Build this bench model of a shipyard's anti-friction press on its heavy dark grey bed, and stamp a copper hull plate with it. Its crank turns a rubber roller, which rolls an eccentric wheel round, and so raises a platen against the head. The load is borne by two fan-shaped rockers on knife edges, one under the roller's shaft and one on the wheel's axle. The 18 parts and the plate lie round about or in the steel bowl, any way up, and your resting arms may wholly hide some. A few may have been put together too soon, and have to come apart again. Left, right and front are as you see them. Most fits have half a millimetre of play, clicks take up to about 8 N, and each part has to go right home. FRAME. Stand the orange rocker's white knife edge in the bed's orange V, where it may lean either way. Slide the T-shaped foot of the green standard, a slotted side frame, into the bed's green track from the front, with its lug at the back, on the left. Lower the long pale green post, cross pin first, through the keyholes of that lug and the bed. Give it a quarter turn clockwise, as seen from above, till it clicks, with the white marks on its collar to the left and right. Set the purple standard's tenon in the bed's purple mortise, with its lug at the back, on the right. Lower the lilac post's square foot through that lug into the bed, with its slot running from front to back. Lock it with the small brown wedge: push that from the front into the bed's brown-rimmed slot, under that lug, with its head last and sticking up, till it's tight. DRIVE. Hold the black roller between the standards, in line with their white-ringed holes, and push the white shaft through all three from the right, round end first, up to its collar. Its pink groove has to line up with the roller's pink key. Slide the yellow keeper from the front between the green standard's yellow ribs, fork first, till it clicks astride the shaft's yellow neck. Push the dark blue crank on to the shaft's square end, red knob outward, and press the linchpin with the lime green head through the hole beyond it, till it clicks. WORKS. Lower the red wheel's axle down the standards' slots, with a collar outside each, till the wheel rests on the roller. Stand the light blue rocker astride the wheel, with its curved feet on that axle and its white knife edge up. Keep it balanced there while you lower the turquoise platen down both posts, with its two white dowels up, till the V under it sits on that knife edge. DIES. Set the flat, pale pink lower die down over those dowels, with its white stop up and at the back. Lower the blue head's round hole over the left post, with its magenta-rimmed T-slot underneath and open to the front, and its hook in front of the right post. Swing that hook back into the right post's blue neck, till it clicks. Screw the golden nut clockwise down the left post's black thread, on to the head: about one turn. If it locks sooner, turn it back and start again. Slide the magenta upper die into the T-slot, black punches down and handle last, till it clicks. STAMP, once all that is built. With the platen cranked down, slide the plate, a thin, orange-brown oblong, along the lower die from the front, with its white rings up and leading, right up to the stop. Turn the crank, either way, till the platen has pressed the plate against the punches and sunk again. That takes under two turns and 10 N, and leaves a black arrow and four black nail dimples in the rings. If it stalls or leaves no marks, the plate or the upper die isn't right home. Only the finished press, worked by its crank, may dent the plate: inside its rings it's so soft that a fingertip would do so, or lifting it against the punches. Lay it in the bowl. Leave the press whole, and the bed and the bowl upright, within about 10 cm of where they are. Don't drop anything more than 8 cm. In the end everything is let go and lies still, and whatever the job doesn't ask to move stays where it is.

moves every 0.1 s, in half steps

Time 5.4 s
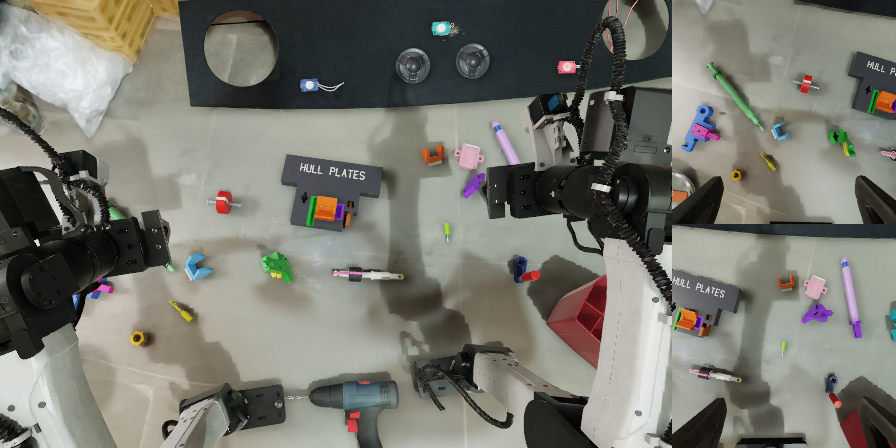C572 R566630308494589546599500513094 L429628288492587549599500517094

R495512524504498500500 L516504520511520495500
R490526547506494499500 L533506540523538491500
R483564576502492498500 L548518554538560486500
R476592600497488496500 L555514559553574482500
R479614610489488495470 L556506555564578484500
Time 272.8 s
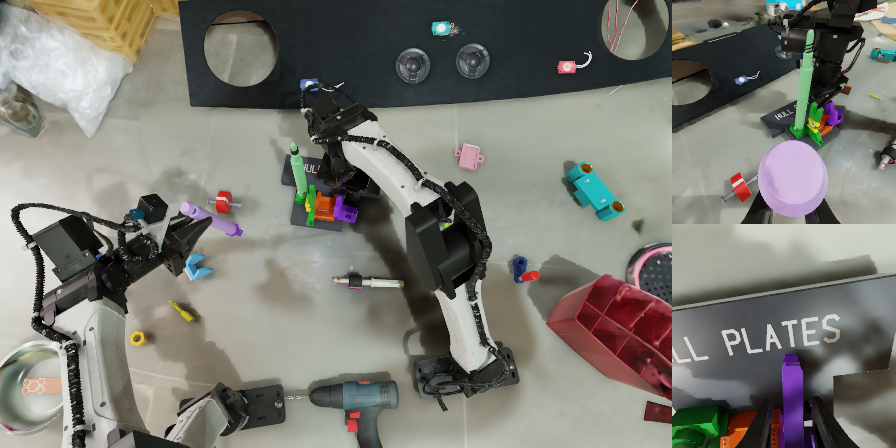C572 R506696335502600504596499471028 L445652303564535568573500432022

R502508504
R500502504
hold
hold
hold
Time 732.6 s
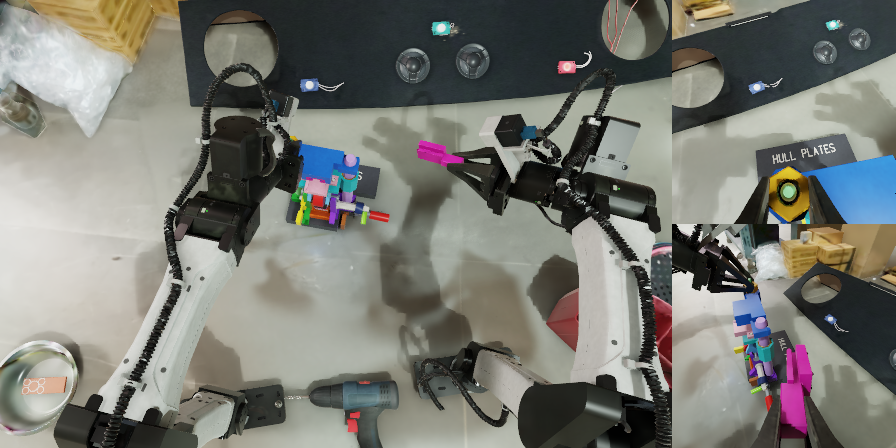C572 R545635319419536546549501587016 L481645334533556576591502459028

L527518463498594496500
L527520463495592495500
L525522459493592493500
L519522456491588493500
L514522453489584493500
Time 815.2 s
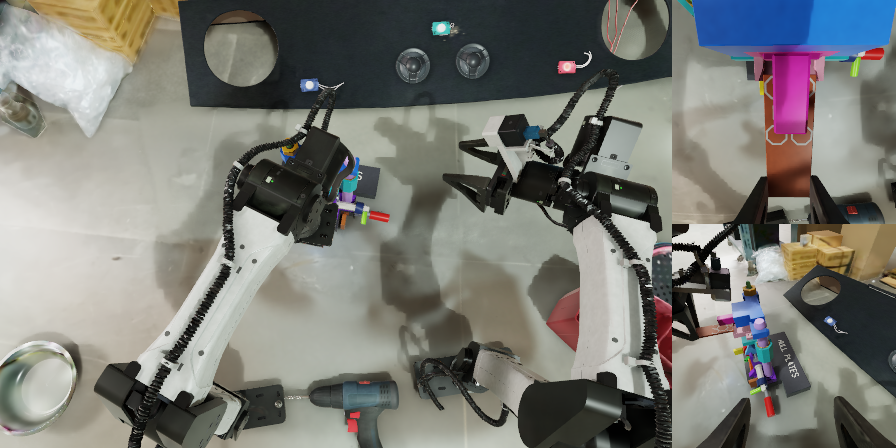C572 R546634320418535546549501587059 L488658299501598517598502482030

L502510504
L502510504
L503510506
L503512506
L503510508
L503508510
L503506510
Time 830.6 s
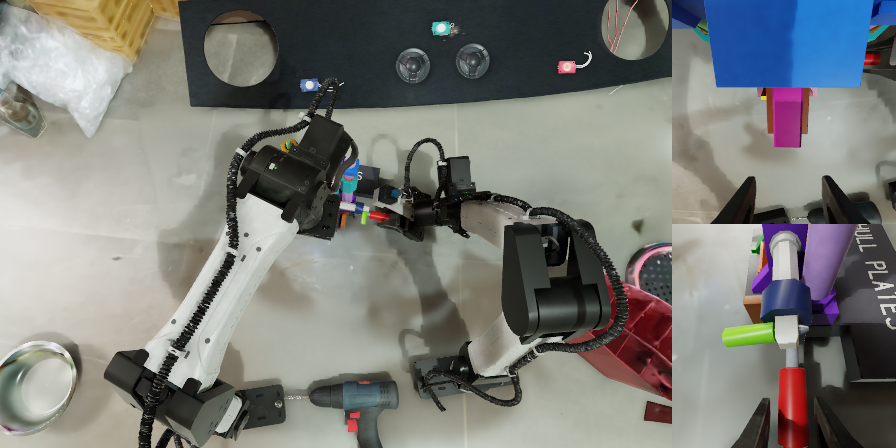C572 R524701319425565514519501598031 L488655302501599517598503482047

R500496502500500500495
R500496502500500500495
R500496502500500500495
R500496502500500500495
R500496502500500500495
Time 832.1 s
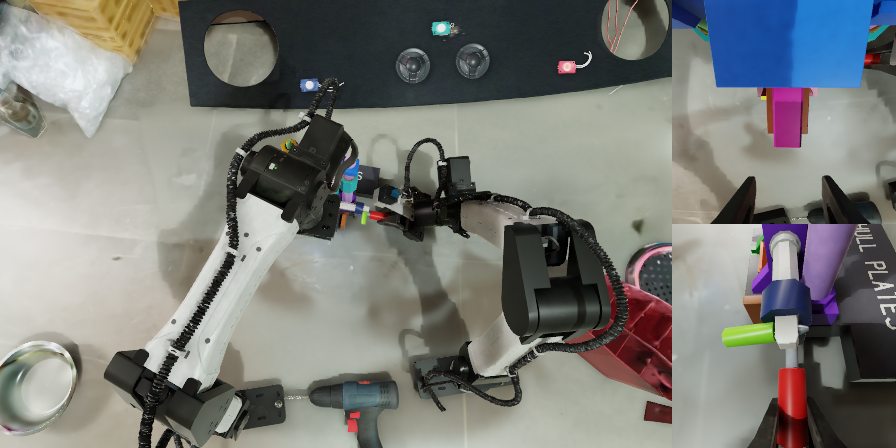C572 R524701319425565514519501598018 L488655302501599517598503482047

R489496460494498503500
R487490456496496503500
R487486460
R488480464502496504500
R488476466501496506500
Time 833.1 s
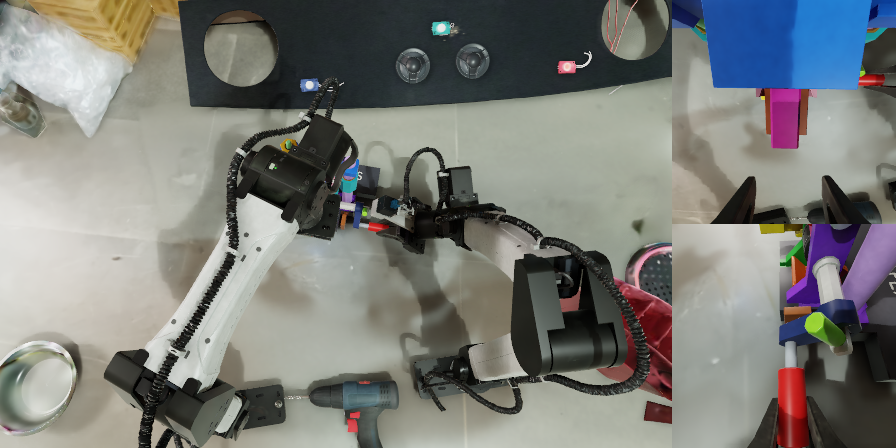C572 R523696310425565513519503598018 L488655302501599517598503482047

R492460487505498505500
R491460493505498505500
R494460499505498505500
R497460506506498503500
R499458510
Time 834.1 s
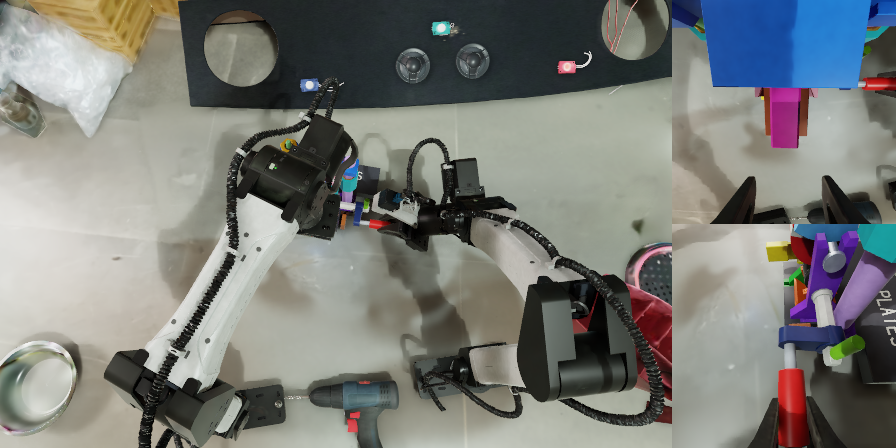C572 R523688310425565512520504598018 L488655302501599517598503482047

R502474520508498501500
R502480518508498501500
R502486514508498501500
R502486514510498501500
R502488514510498501500
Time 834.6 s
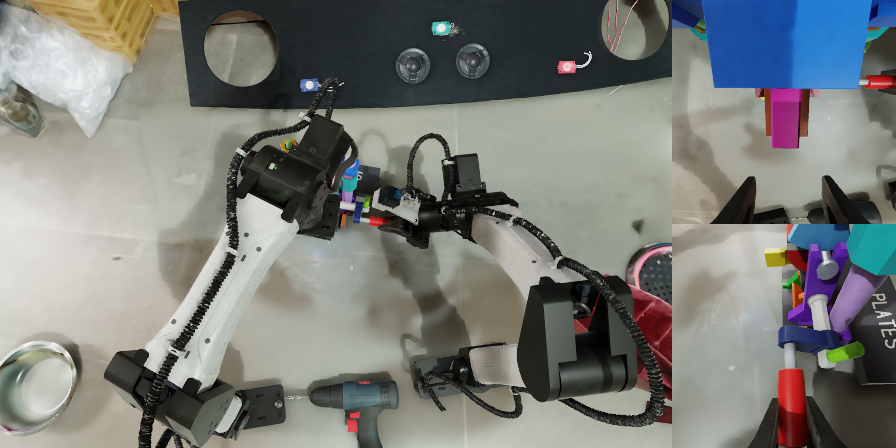C572 R523686311425565512520505598018 L488655302501599517598503482047

R502488514510498501500
R502488514508500501500
R501490512508500501500
R501492510
R501494508
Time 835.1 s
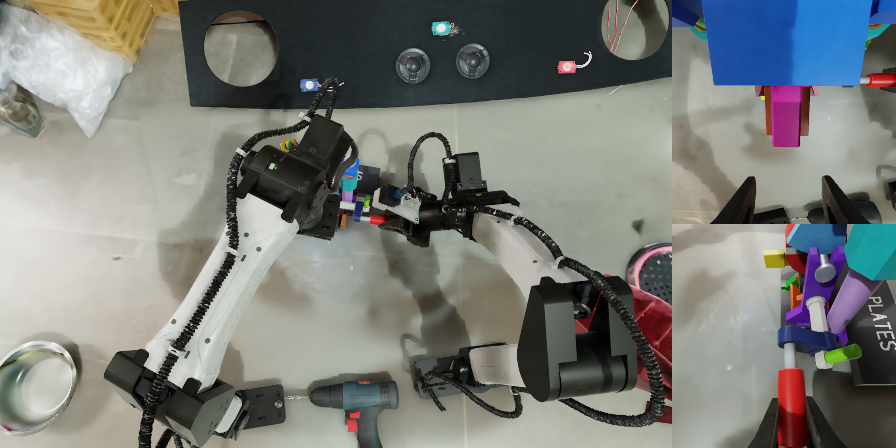C572 R523685311425565512519503598018 L488655302501599517598503482047

R501494508
R501494508
R499494508
R499494508
R499496506
R499496506
R499496506
R500498504
R500498504
hold
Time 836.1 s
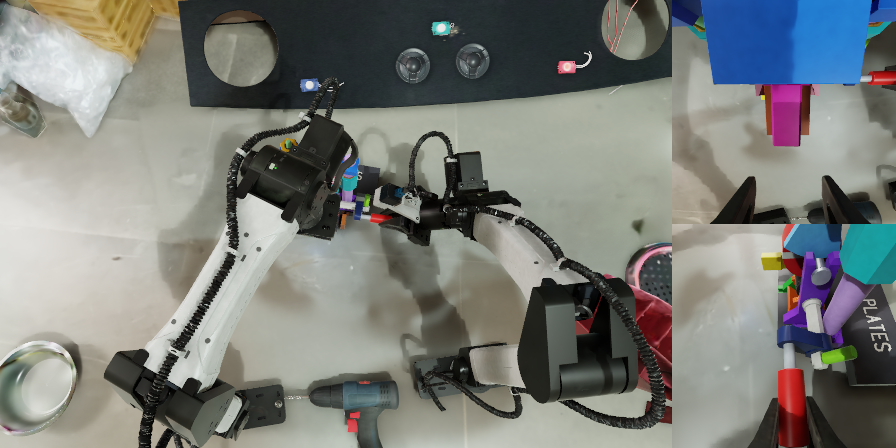C572 R523685312425565514519501598018 L488655302501599517598503482047

hold
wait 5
R499496508502500500500
R500490516506500501500
R501486522508500499500
R503484529508500499500
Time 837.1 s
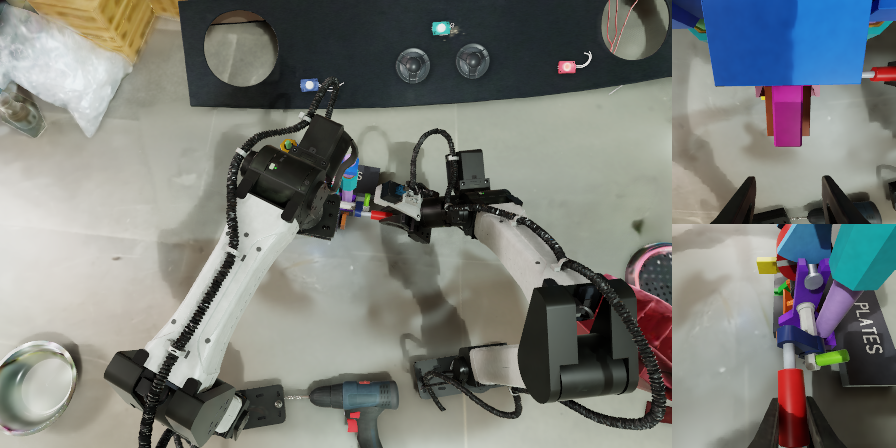C572 R523683314425564516520498598018 L488655302501599517598503482047

R506488531506500499500
R507496527
R508508521496500498500
R509508521494500497500
R510510519495500495500
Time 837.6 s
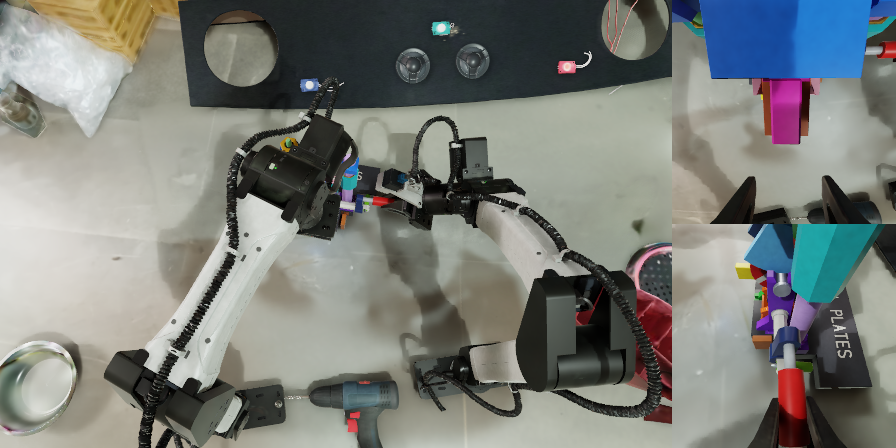C572 R524681320426564520520493598018 L488655302501599517598503482047

R512512520493500495500
R512516520493502495500
R514518520493502495500
R514520518493502495500
R516524518493502495500
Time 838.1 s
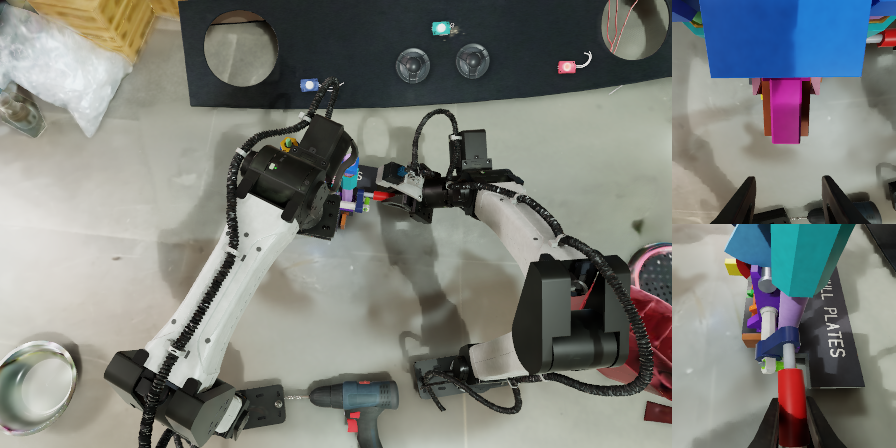C572 R525682324426565519519494598018 L488655302501599517598503482047

R514526514491502495500
R513528512491502495500
R509528505488502499500
R506528501486500500500
R504528500486500502500
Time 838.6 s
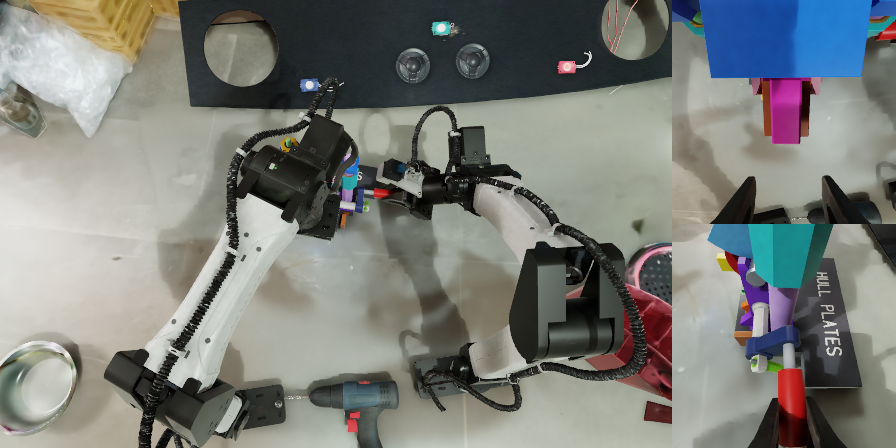C572 R525684326426565518519495598018 L488655302501599517598503482047

R502530500486500502500
R502526498486500502500
R502522496488500503500
R501520494488500501500
R501520492488500501500
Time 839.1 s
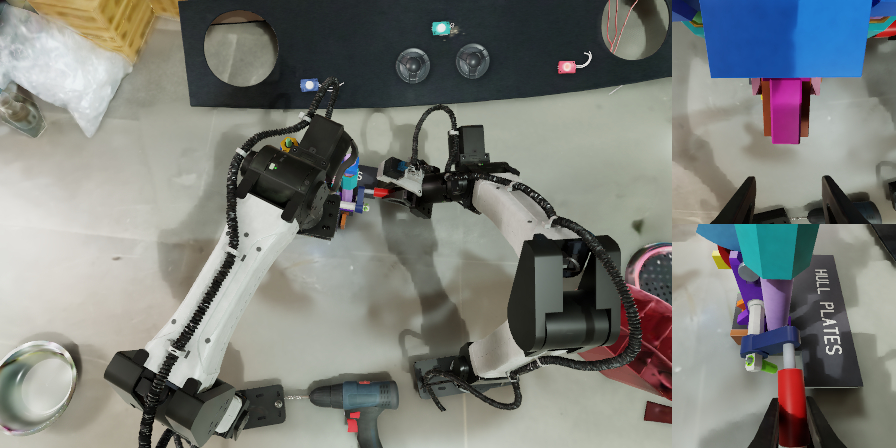C572 R525685327425564517519496598018 L488655302501599517598503482047

R501518492488500501500
R501518492488500501500
R501518492490500501500
R501514492492500499500
R501512490492500499500
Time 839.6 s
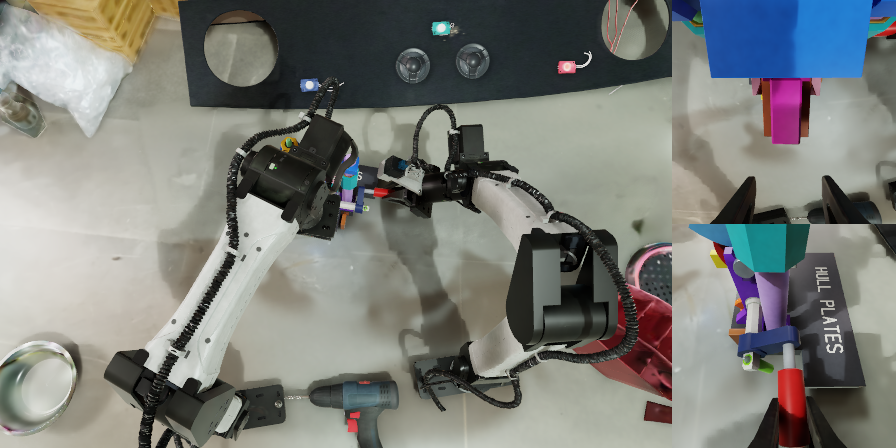C572 R525686327425564516519498598018 L488655302501599517598503482047

R499510490494500499500
R499508490494500499500
R499508490
R501506490
R499506490
R499506490
R501506490
R501506492
R499504492
R501504494
R501504494
R501504494
R501504494
R501504494
R501504494
R501504494
R500504496
R500504496
R500504496
R500504496
hold
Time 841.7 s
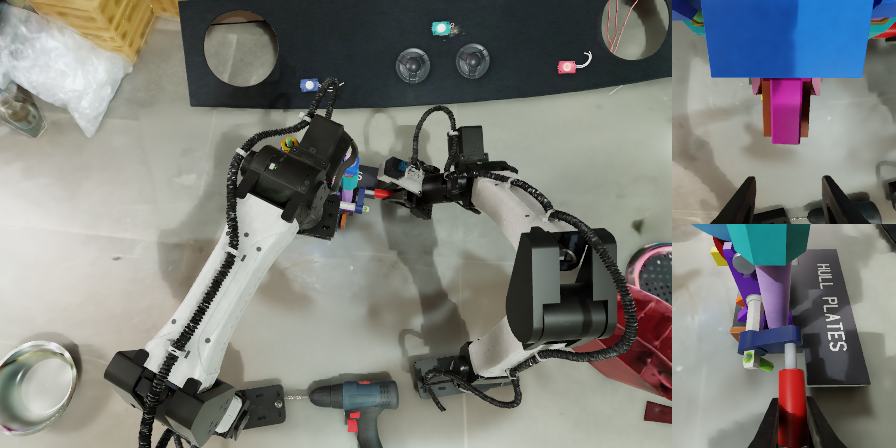C572 R526687326425564515519500598018 L488655302500599517598503482047

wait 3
R502506500500500496500
R506514503501502494500
R509520505499502492500
R511524505499502492500
R511526507499502492500
R509526507499502492500
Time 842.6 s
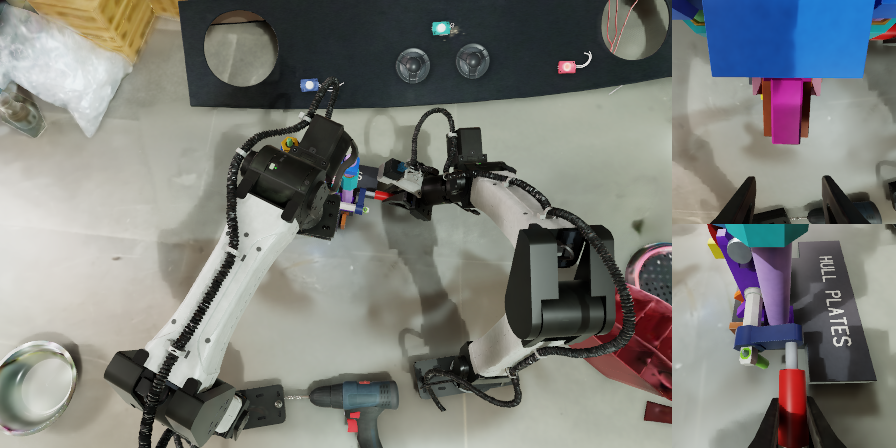C572 R526689326426566514520502598018 L488655302500599517598503482047

R505526507501502494500
R501526506500500498500
R499522506504498500500
R495518507506498503500
R493514505506498503500
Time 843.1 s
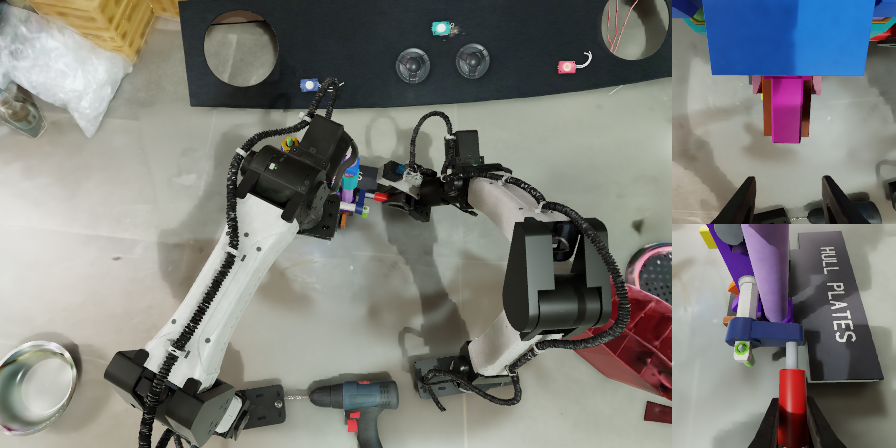C572 R526692326426566514520502598018 L488655302500599517598503482047

R494510503506498503500
R496508503
R498506504
R497504506
R497504506
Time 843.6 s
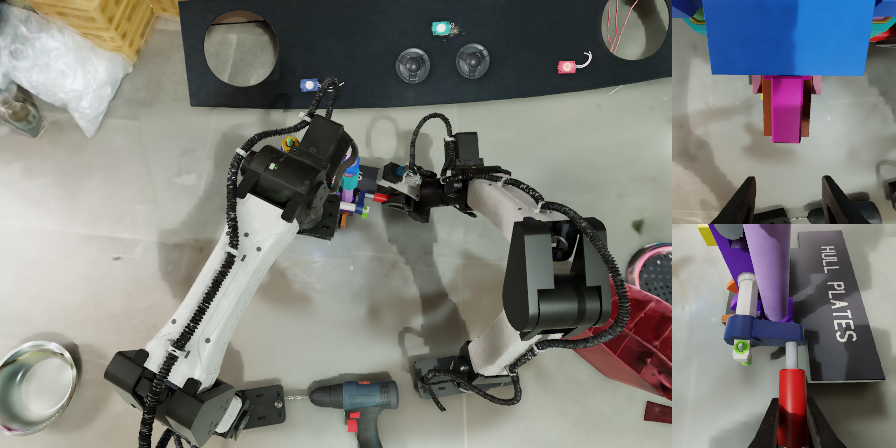C572 R526693326426565514520501598018 L488655302500599517598503482047

R498504504
R498502504
hold
R498498504
R500498504
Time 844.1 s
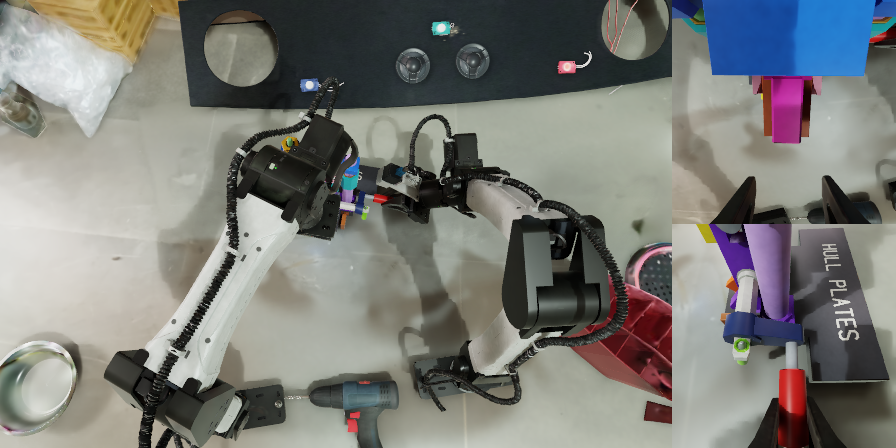C572 R526694326425565514520501598018 L488655302500599517598503482047

R500496504
R500496504
R498496502
R498496502
R498496502
R500498502
R497490506504498502500
R497484510505498505500
R495480511507498507500
R494474513507498507500
R490470513507498509500
R491464511507498509500
R489460509505496509500
R489456507505496511500
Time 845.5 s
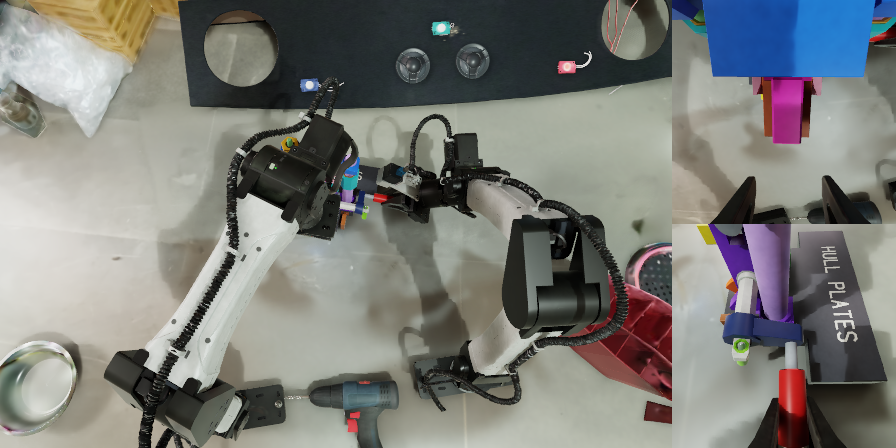C572 R526694327425565514519501598018 L488655302500599517598503482047

R487450505503496510500
R486446502503496510500
R486444498501496508500
R489444495501498508500
R493446493502498504500
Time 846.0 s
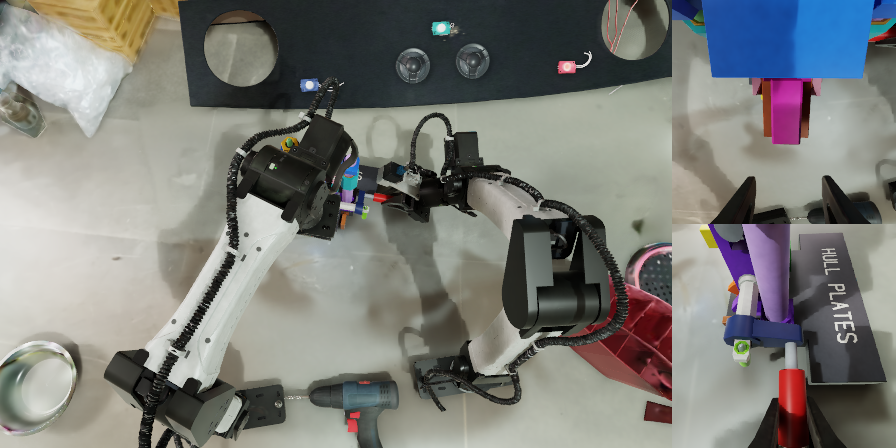C572 R526693326425565513519502598018 L488655302500599517598503482047

R495446489500500502500
R495444489502500500500
R495444489
R495450489
R495456489
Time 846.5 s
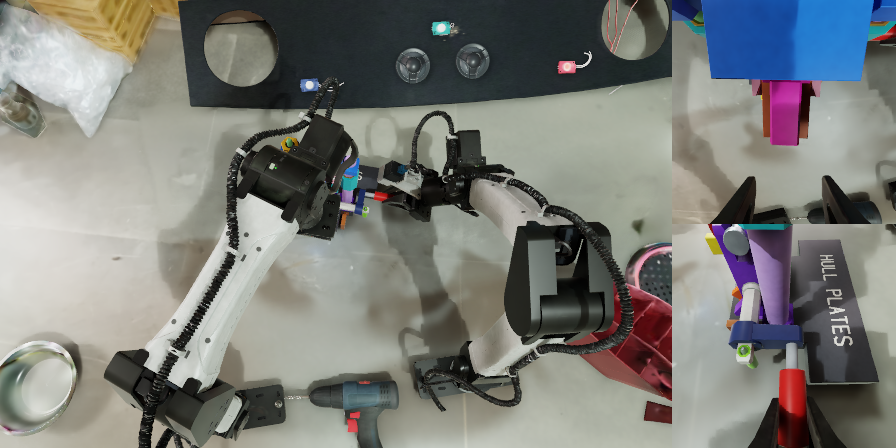C572 R526691326425565514519500598018 L488655302500599517598503482047

R495460489
R495460489
R495460489
R495466489
R495478491
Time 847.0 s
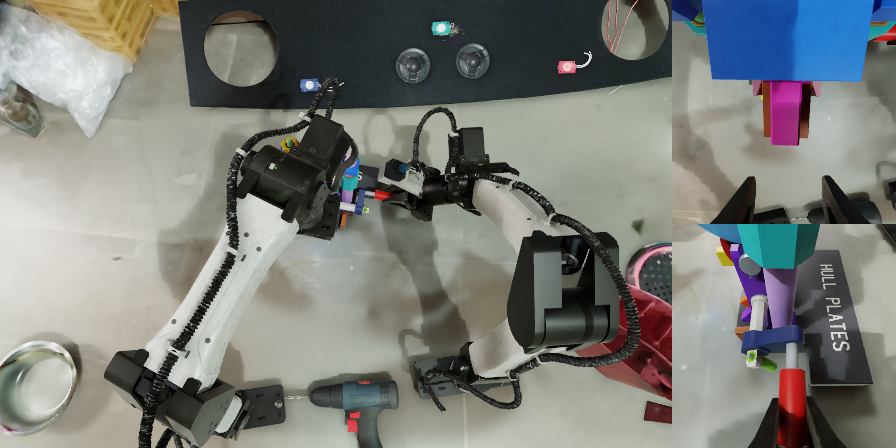C572 R526686325425565514519500598018 L488655302500599517598503482047

R498492498
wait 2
R500502504
R500502504
R500502504
R500502504
R500502504
R500502504
R500502504
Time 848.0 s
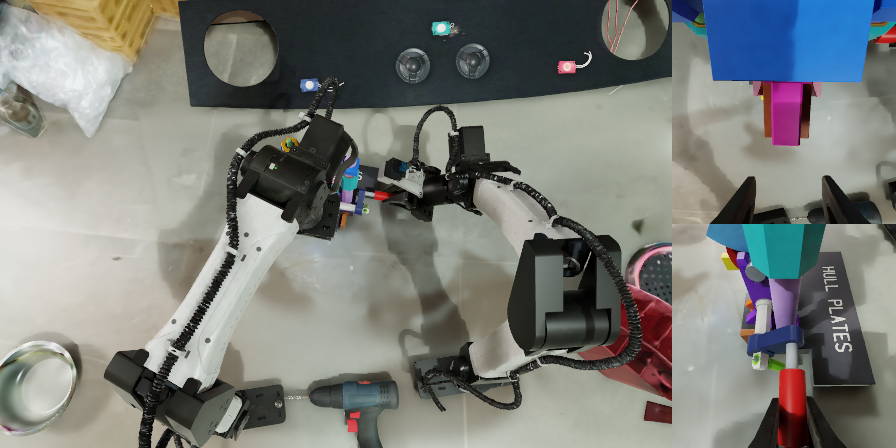C572 R525685324425565514519501598018 L488655302500599517598503482047

R500502504
R496498498
R493494491498498504500
R492492485496498503500
R488488480495498505500
R487486476495496507500
R485484472495496507500
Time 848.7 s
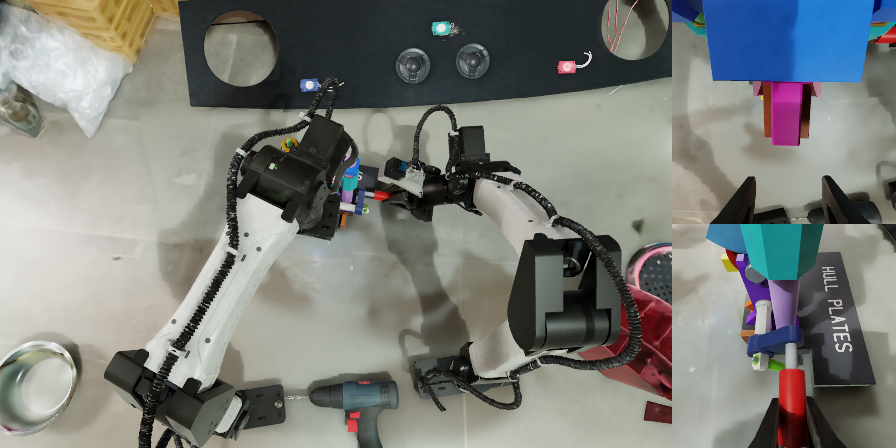C572 R525685324425564513519502598018 L488655302500599517598503482047

R486484466493496505500
R485486462493496505500
R485488458491496505500
R487492454492496503500
R488496452492496503500
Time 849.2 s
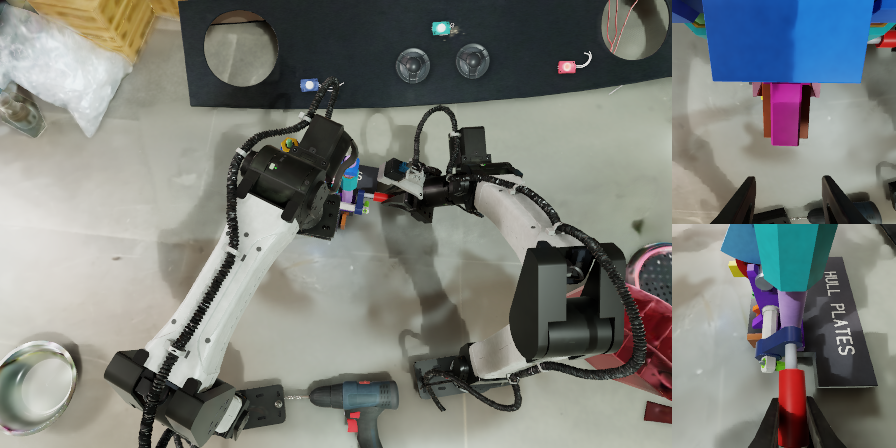C572 R525683323424564513519502598018 L488655302500599517598503482047

R488500450490496501500
R490504450490498501500
R492508451490498499500
R492512451492498499500
R493516455492498497500
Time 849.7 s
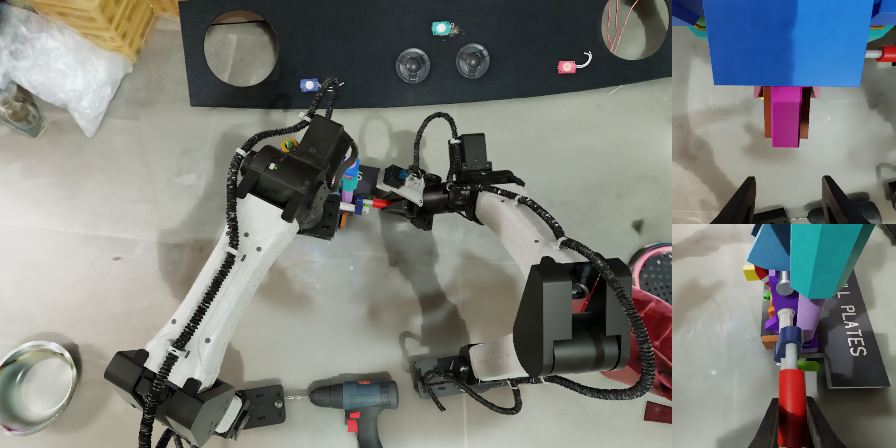C572 R524682318424564513519504598018 L488655302500599517598503482047

R495520459495498495500
R496522463
R496526465499500494500
R498528468501500494500
R499530472503500492500
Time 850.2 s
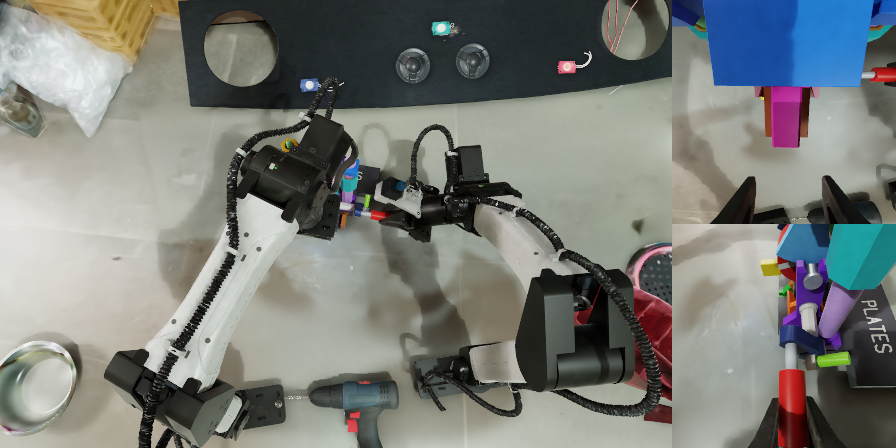C572 R523684312424564510519507598018 L488655302500599517598503482047

R500528480505502493500
R504530486507502491500
R503532488509502491500
R505534491509502491500
R507534495511502491500
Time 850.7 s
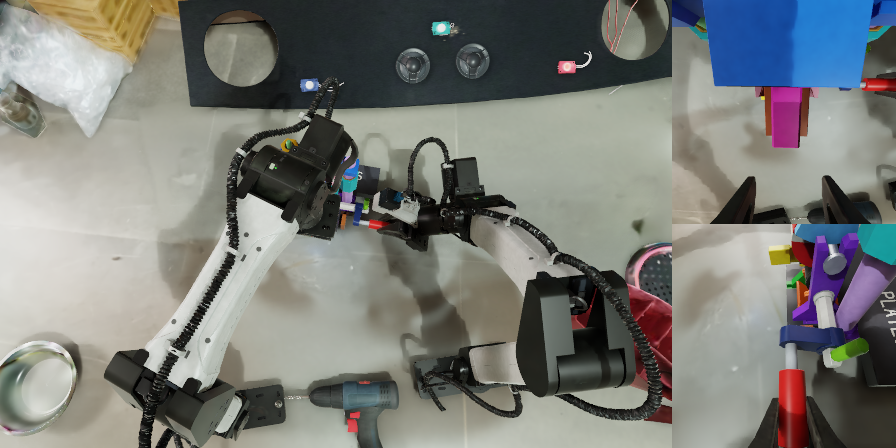C572 R522688309424564510519507598018 L488655302500599517598503482047

R506532499511502489500
R508534501511502489500
R509536507511504489500
R511540511511504489500
R512542516509504489500
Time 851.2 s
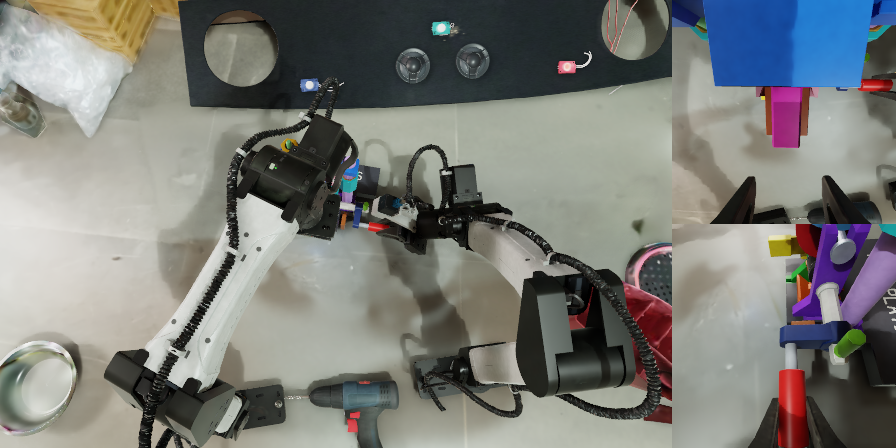C572 R522691309424564513519503598018 L488655302500599517598503482047

R514546520509504491500
R513546526509504491500
R514544530511504491500
R516538536513504492500
R515532538515502492500
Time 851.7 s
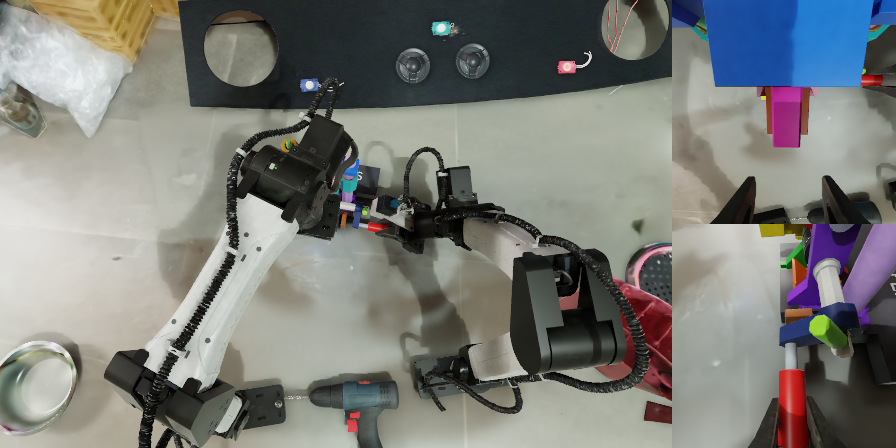C572 R522697311424564512519504598018 L488655302500599517598503482047

R513526542515502494500
R513522544513500494500
R513516542511500495500
R511512540508498497500
R510508535506498497500
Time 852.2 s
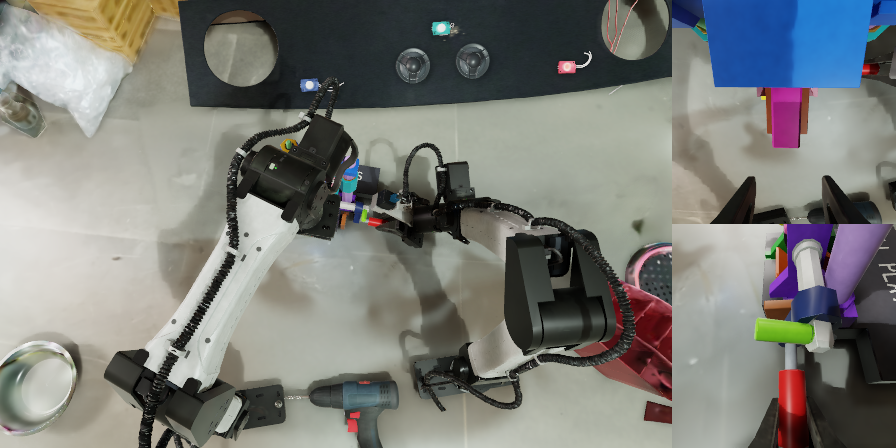C572 R523700315425565513520504598018 L488655302500599517598503482047

R510506533506498499500
R507504525506500499500
R506502517506500499500
R505502513506498499500
R505502513506498499500
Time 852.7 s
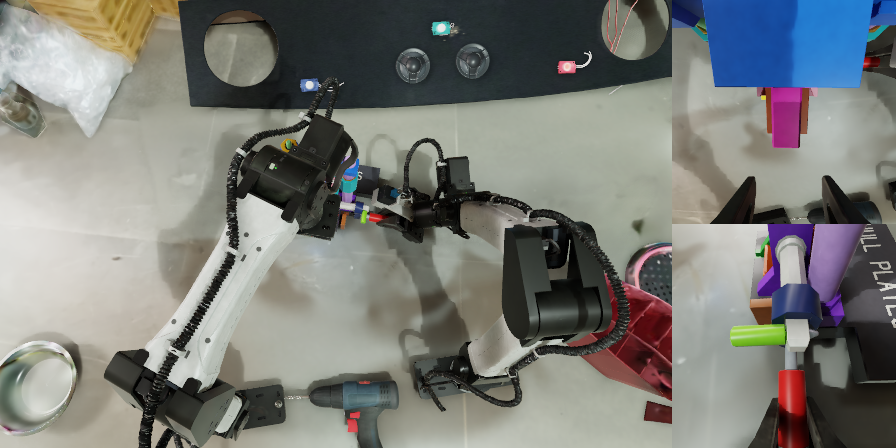C572 R524700318425565513520504598018 L488655302500599517598503482047

R505502511506498499500
R505502511506498499500
R505502511
R505502509
R503502506
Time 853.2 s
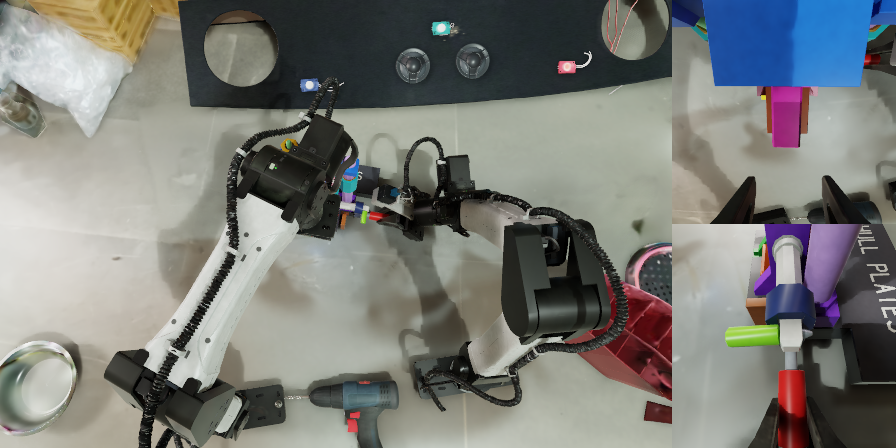C572 R524701319425565513518502598018 L488655302500599517598503482047

R504502502
hold
hold
hold
hold
hold
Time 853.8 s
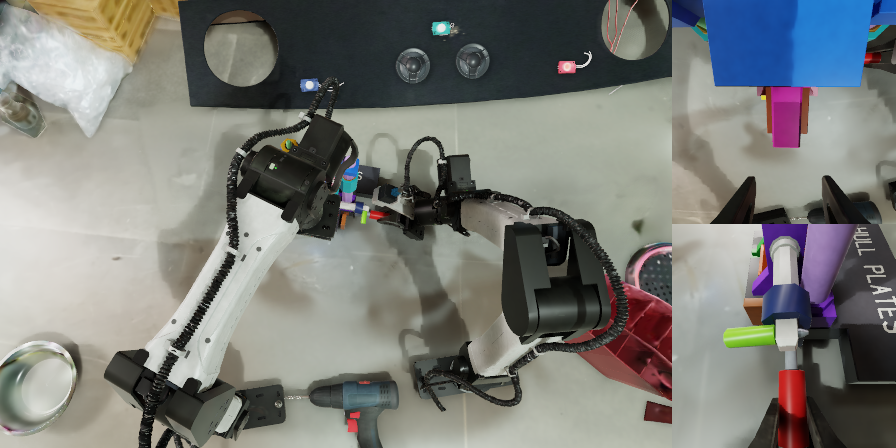C572 R524700319425564514518501598018 L488655302500599517598503482047

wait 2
R500502496
R500504496
R500504496
R500502496
R500502496
R500502496
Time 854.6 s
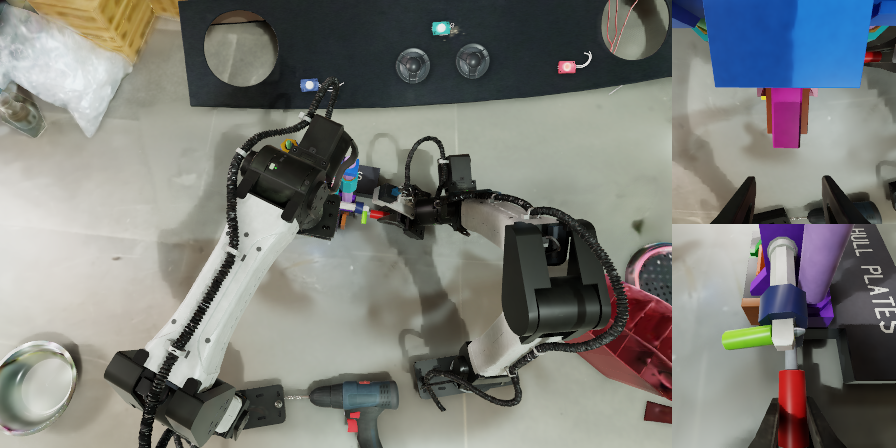C572 R524700320425564514519500598018 L488655302500599517598503482047

R500502496498502500524
R500502496498502500524
R500502496498500500513
R498502496
R498502496
R498502496
R508496481494498499500
R518490468490494499500
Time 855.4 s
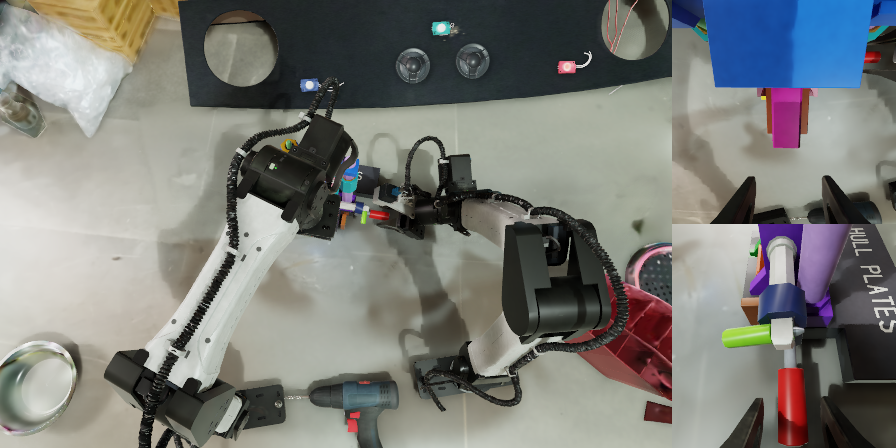C572 R525700319425565514519501598041 L488655302500599517598503482047

R539468464488496501500
R555444464490498503500
R559394479497512512500
R553354492506524519500
R541326497511530528519
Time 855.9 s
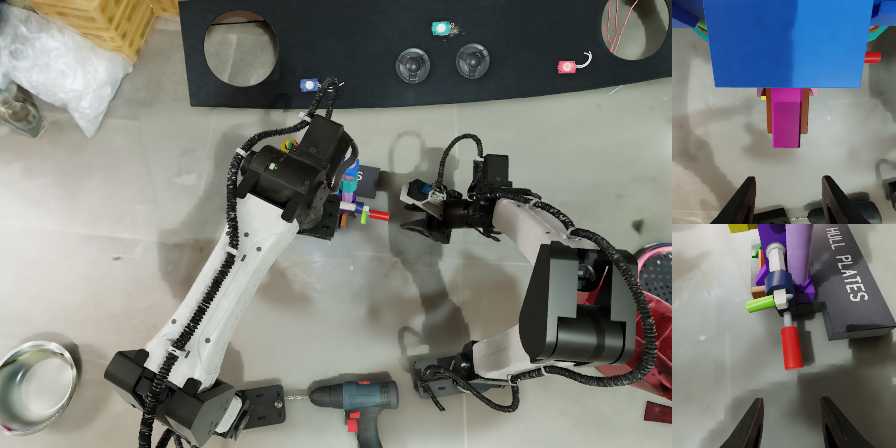C572 R537689316425563520529504596045 L488655302500599517598503482047

R533320496510532533519
R525322497506530537510
R520322498505526539500
R512324499506520537500
R510326497506516535500
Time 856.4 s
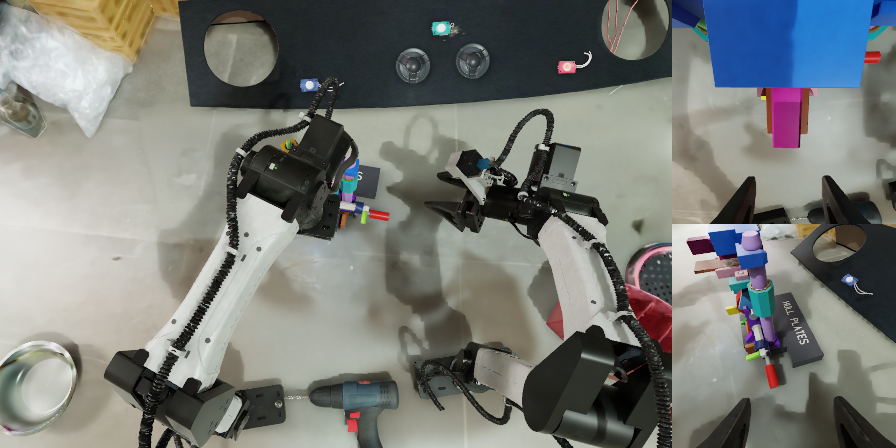C572 R544658319421545541546502589059 L488655302500599517598503482047

R504344497507508527500
R500360496506504521500
R497392496506502513500
R497416494507500509500
R495446489503500504500
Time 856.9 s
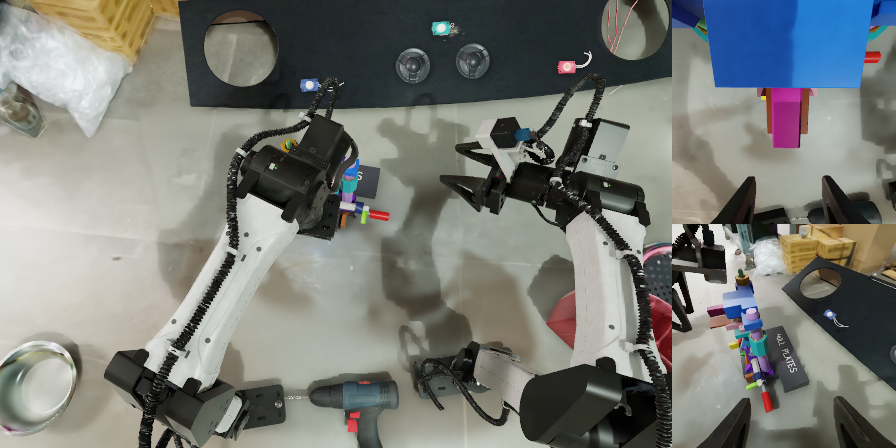C572 R546639321419536546549501587059 L488655302500599517598503482047

R495458489
R495468489
R495470489
R495470489
R495470491
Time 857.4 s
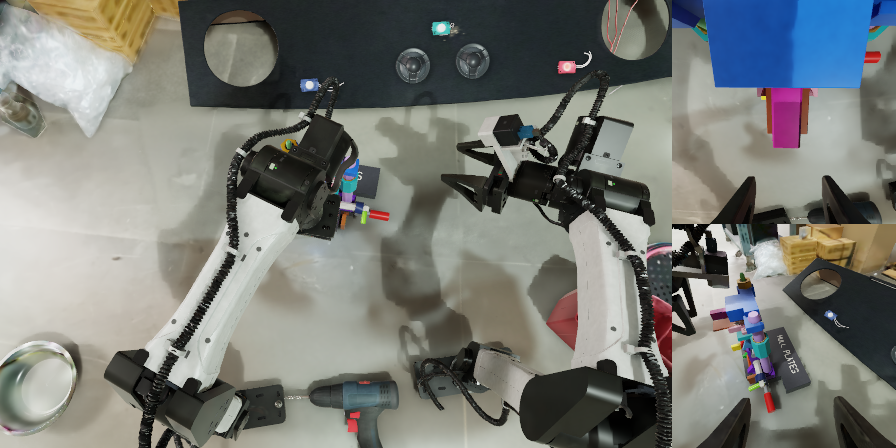C572 R546638321419536545549502587059 L488655302500599517598503482047

R495472491
R495480491
R497488494
R498496498
hold
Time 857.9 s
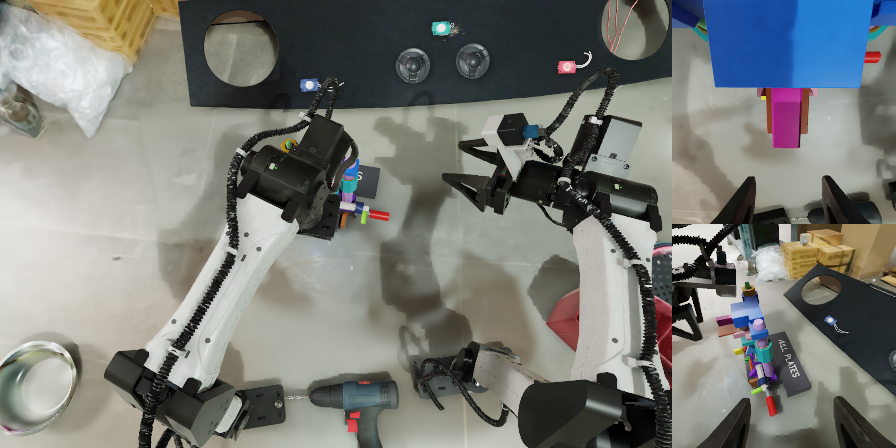C572 R545634320418535546549501587059 L488655302500599517598503482047

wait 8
L504508519502502496500
L508516537505504495500
L507524541505504495500
L506530547503504494500
L507522539
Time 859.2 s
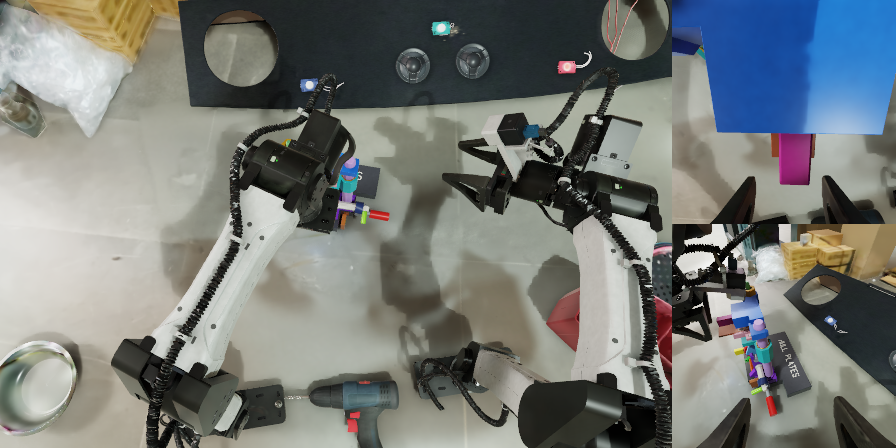C572 R545634320418535546549501587059 L488659306500599517598503481047

L509516529500502496500
L511506526
L513500528503502494500
L512494530505502495500
L511494529505502495500
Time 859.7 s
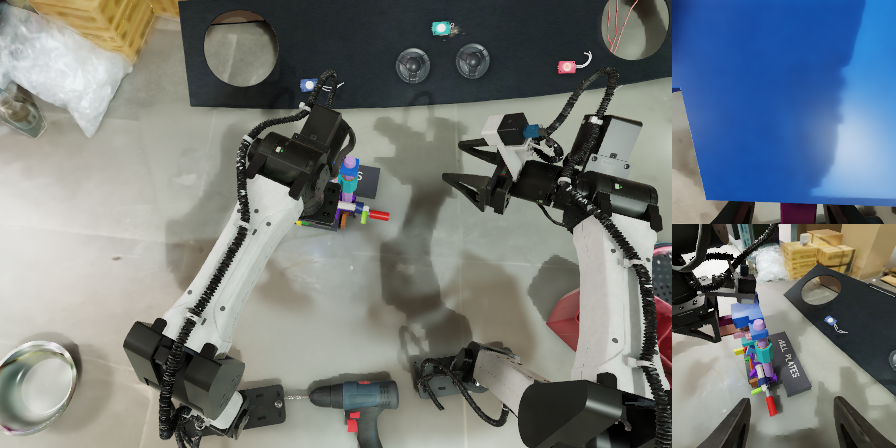C572 R545634320418535546549501587059 L488661309500599516598503481047

L509496521505502495500
L508496517
L508496513
L506496513
L506496513
L506496513
L506496513
